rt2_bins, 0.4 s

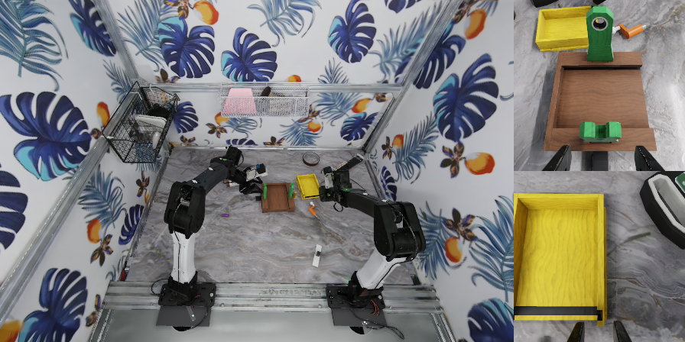R 429 -260 56, 60 10 -79, 16 -99 0, 23. L 409 45 125, 3 -77 -63, -100 -4 1, 49. Camera -137 54 907, 63 0 -78, 1 -100 0

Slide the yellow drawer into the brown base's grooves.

0 134 128 118 129 128 127 189 129 124 123 129 129 129 121
